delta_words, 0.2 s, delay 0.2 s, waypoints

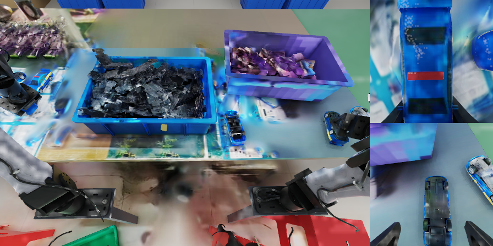R 531 465 298, 15 71 68, 97 2 -23, 86. L -594 534 410, -36 92 18, 38 -3 93, 50. Camera 556, 1 84 54, 100 -1 0

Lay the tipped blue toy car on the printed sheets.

R right 8 down 12 near 1 tipnear 1 L right 2 down 17 near 14 tipnear 2 ccw 1 close 40
